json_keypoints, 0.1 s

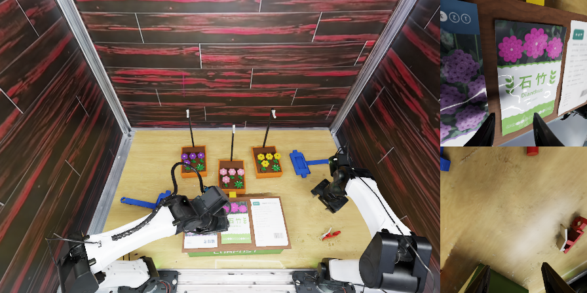R 252 -330 124, 14 1 -99, -79 -61 -12, 58. L 150 50 156, 16 -42 -89, 2 -91 42, 43. Camera -116 53 914, 63 0 -78, 0 -100 0
{"right": {"points": [234.6, -331.0, 243.1, 282.0, -306.8, 128.8, 221.0, -353.9, 119.9]}, "left": {"points": [130.6, 100.4, 263.5, 150.8, 21.7, 169.6, 149.8, 79.1, 142.7]}}

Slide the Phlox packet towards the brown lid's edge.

{"right": {"points": [207.7, -352.2, 238.5, 251.8, -330.5, 122.3, 184.3, -369.2, 115.7]}, "left": {"points": [129.6, 101.6, 266.9, 149.7, 19.9, 175.4, 148.7, 77.3, 146.5]}}
